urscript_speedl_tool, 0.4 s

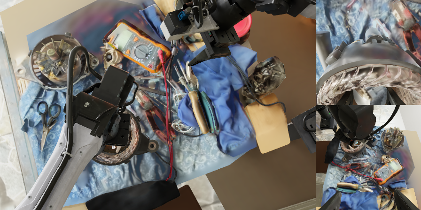R 49 759 245, -63 73 -29, -41 1 91, 76. L -108 940 96, 0 100 -2, 100 0 -9, 43. Camera 1036, 0 99 17, 100 0 0

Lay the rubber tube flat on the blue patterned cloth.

speedl(in_tool([0.000, 0.000, 0.000, 0.00, 0.00, 0.00]), a=5) # right
rq_move(43) # right
speedl(in_tool([-0.001, 0.002, 0.000, 0.00, 0.00, 0.00]), a=5) # left
rq_move(93) # left
